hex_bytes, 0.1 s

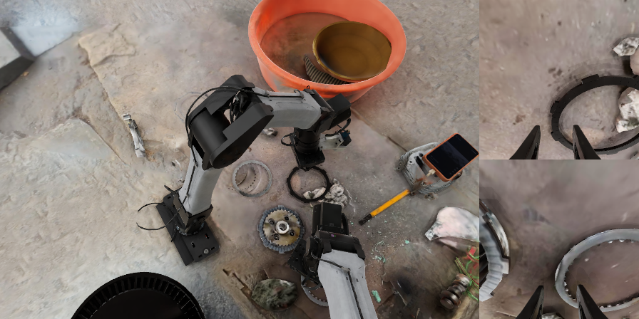R 162 772 77, -1 100 -2, 84 -1 -55, 35. L 182 765 358, 12 99 -7, 21 -10 -97, 34. Camera 793, 0 90 43, 100 0 0

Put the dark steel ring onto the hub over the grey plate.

800800800800800800A3D800800800800800800A2D
